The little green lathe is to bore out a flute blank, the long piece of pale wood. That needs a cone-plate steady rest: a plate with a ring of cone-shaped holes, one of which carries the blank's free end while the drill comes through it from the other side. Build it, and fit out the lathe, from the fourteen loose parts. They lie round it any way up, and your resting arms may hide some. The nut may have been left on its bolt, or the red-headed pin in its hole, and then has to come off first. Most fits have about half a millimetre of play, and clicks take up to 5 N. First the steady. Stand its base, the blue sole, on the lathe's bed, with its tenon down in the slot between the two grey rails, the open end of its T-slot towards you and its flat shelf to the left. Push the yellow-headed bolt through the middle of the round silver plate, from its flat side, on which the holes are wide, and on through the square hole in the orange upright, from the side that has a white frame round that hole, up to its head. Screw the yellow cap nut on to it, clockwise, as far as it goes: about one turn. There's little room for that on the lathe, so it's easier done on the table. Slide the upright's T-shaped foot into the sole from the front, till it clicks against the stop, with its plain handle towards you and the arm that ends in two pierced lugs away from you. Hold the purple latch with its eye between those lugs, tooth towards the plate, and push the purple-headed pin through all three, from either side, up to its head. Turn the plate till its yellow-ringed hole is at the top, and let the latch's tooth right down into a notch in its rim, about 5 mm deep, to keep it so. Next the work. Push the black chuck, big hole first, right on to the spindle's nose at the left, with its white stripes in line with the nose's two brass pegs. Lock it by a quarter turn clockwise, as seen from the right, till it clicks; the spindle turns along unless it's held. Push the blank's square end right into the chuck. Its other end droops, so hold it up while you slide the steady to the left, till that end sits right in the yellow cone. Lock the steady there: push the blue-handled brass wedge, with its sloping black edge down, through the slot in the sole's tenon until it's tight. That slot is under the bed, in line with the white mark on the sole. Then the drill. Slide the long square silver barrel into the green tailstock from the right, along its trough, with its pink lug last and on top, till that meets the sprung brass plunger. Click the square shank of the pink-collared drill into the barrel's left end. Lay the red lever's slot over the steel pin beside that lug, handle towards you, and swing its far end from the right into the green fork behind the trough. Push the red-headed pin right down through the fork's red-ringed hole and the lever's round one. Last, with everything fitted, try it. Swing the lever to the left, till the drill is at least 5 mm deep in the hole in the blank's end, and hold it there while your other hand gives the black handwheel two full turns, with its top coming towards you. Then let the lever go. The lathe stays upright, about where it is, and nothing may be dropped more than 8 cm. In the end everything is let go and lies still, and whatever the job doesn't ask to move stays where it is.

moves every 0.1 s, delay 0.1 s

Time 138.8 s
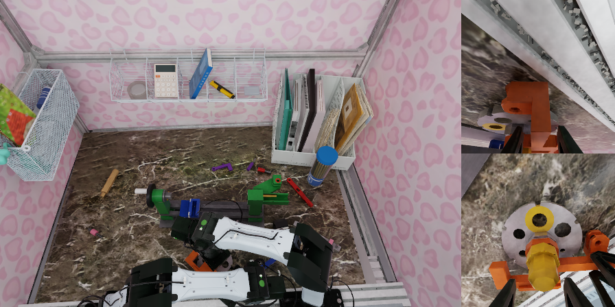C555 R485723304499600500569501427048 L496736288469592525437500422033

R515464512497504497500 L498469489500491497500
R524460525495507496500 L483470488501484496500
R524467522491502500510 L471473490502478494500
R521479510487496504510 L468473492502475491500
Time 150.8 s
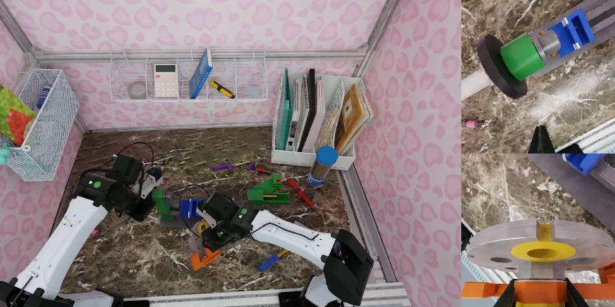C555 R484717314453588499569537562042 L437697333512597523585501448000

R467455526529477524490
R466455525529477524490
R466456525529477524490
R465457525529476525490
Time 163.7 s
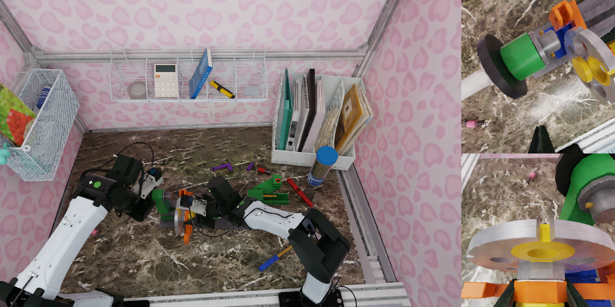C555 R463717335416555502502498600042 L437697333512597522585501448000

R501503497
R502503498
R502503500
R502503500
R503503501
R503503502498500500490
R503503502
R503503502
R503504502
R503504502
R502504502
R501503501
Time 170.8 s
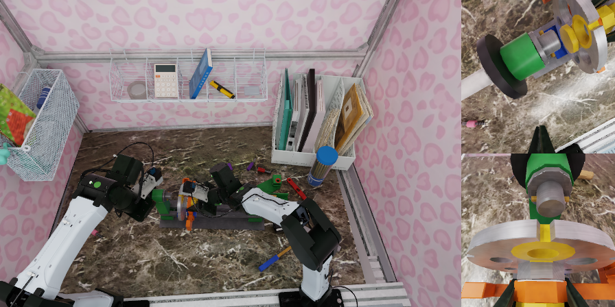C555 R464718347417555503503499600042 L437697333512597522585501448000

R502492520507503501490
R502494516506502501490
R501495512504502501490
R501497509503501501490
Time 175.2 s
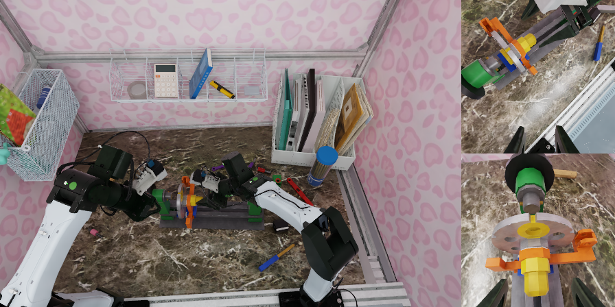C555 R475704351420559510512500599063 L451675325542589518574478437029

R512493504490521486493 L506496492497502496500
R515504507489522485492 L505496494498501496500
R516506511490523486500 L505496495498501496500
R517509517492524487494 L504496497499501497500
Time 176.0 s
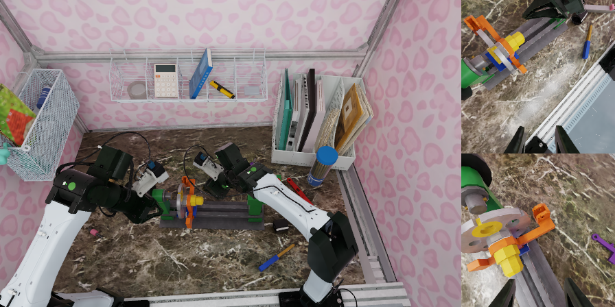C555 R483702358444577530552505585047 L453674322547587514572472436029

R522530537493525490500
R518522529496519493500
R518522529497518494500
R518523530497517494500
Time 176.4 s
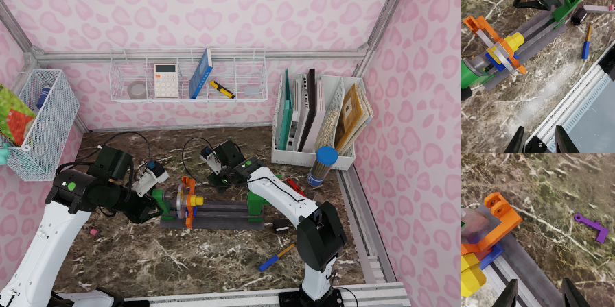C555 R488709366458584535569505572044 L453673322547587514572472436029

R515522530498516495500
R518527533498516495500
R520528533498517495500
R518526535499516496500
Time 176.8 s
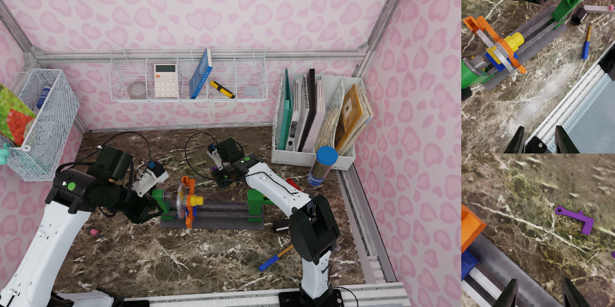C555 R492716373467587537580504560044 L453673322547587514572472436029

R518526538500517497500
R517525535501515497500
R515523533501514498500
R512519529502511498500
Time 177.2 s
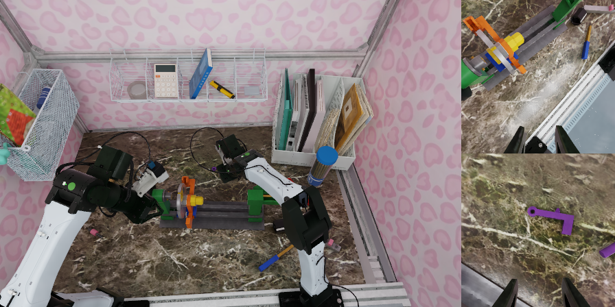C555 R498724382476589540588503547044 L453673322547587514572472436029

R509517525502509498500
R507515522502507499500
R505513519502506499500
R504513517502505499500
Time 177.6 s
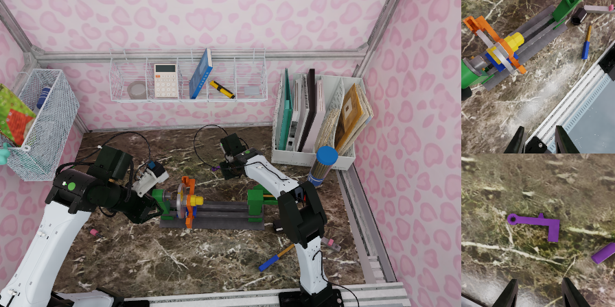C555 R501728387480589541592502540044 L453673322547587514572472436029

R503512516502504498500
R503511516502504498500
R503511516502504499500
R504512515502504499500
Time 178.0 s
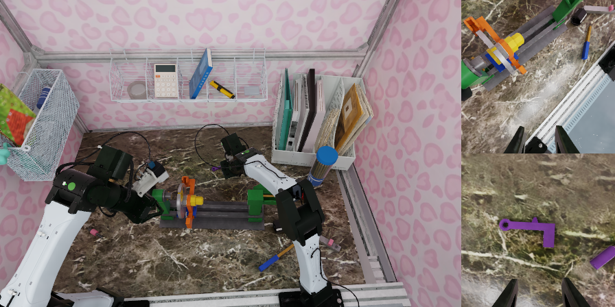C555 R501730390482589542593502537044 L453673322547587515572472436029

R504511513502503499500
R503509511502502498500
R502507509
R501507508
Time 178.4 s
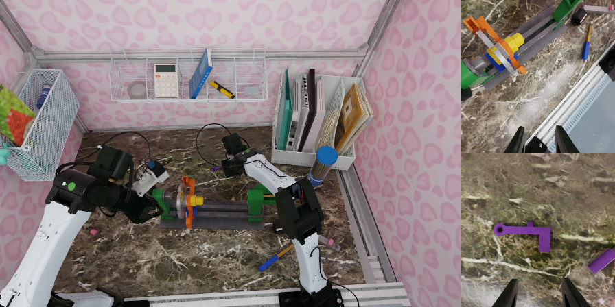C555 R502731391482588543594502535044 L453673322547587515572472436029

R501508508
R501508508
R501507506
R501503504
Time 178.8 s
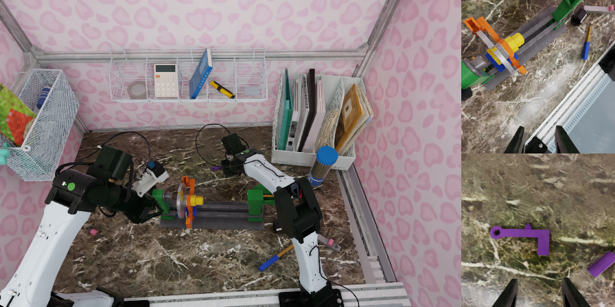C555 R502733392483588544594501535044 L453673322547587515572472436029

R500499503
R500497503
hold
hold
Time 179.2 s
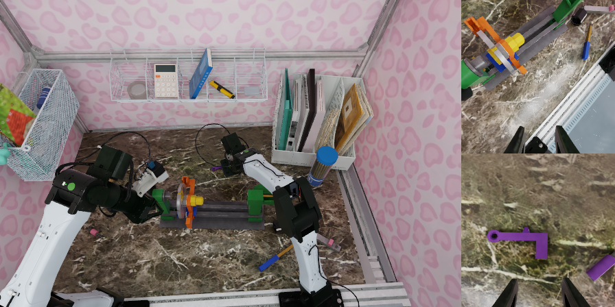C555 R502733394484588545594500534044 L453673322547587515572472436029

R501502499
R500502498
R500502498
R500502498
R500502498
R500502498
R500511503
R500518506
R500523509
R500518508500500501500
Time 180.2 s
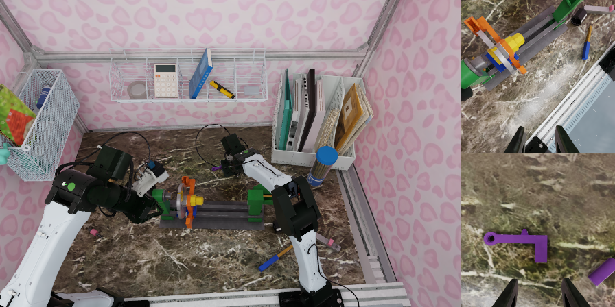C555 R502736394485588544594500534044 L453673322547587515572472436029

R498511508
R496505509
R495505508
R496506507
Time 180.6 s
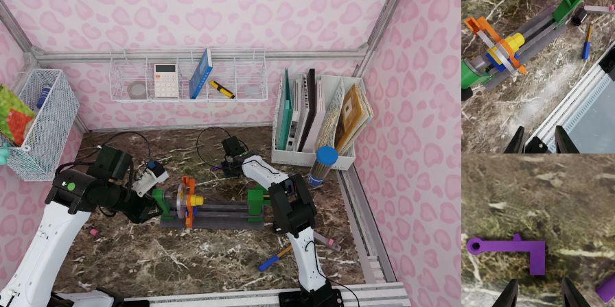C555 R502741396485589544594500533044 L453673322547587515572472436029

R496503506
R496500507
R496500507
R495502508
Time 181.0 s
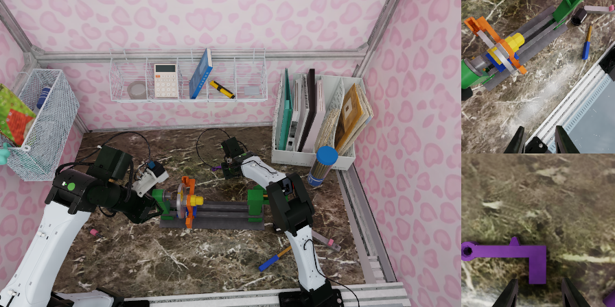C555 R502744397485589544594499533044 L453673322547587515572472436029

R496502506
R497500504
R498500502
R498500501
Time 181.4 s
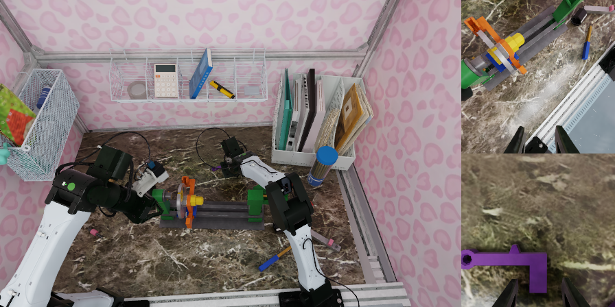C555 R502745399485588545595500533044 L453673322547587515572472436029

R498500501
R498500501
R498500501
hold
hold
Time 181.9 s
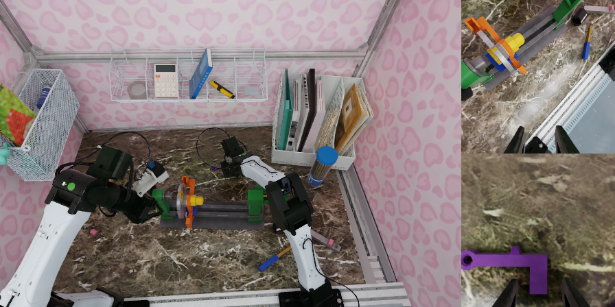C555 R501745399484588545594500533044 L453673322547587515572472436029

hold
hold
hold
R500500500500500500460
R500500500500500500460
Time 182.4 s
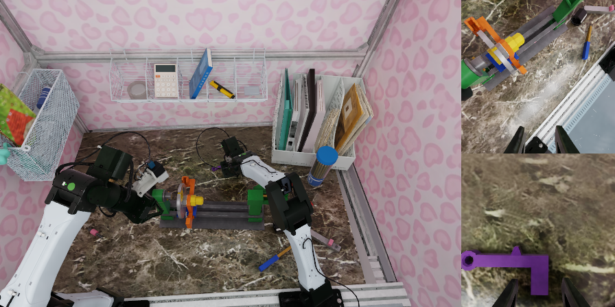C555 R501745399483588545594501534034 L453673322547587515572472436029

R501500499500501499477
R501500499500501499485
R501500499500501499485
R501501499500501499485
R502500500
R502500500
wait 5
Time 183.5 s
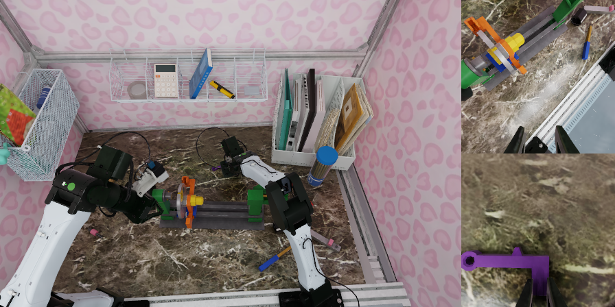C555 R501745399484588545594500534015 L453673322547587515572472436029

R501492499
R501483499
R500475499
R499468500
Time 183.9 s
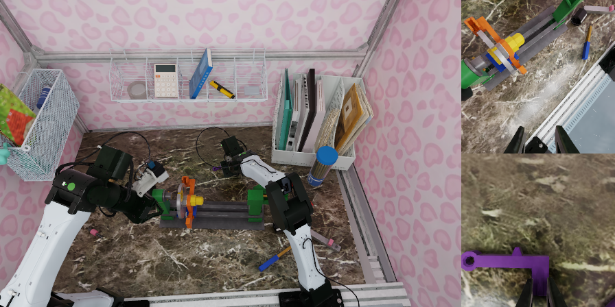C555 R502744399486589544594499533015 L453673322547587515572472436029

R511454503504494501490
R524443505507489501490
R530435505512483500490
R531432504515479500490
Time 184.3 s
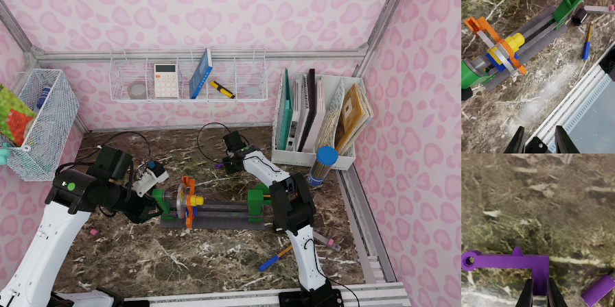C555 R506736400486588545593497536015 L453673322547587515572472436029

R518441498516475498490
R505450495517472498490
R492457491517471498490
R487457490518471498490
